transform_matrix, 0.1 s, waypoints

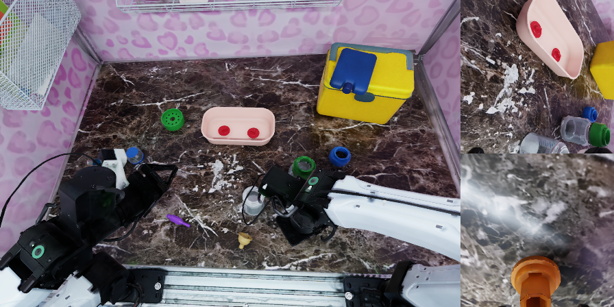R 134 -112 42, -1 0 -100, 49 -87 0, 42. L 205 183 177, 71 -41 -58, 27 -60 75, 71. Camera -4 -8 699, 46 9 -88, 4 -100 -8
right matrix: 0.870 0.493 -0.005 0.134 0.493 -0.870 -0.005 -0.112 -0.007 0.002 -1.000 0.042; gripper: 0.042
left matrix: 0.655 0.272 0.705 0.205 0.687 -0.603 -0.406 0.183 0.315 0.750 -0.582 0.177; gripper: 0.071

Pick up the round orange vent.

right matrix: 0.863 0.506 -0.015 0.134 0.505 -0.863 -0.008 -0.111 -0.017 0.000 -1.000 0.029; gripper: 0.041
left matrix: 0.653 0.277 0.705 0.204 0.690 -0.602 -0.402 0.183 0.314 0.749 -0.584 0.176
